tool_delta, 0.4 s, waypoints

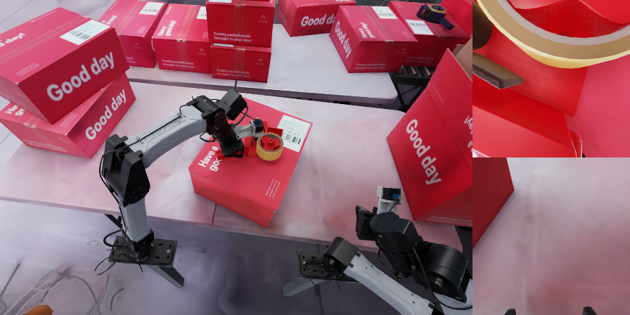R 385 630 266, 9 54 83, 100 -2 -9, 45. L 27 661 485, 39 91 12, 28 0 -96, 30. Camera 864, 2 82 57, 100 -3 0

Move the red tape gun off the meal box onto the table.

R500500500500500500499 L498485446501499495470
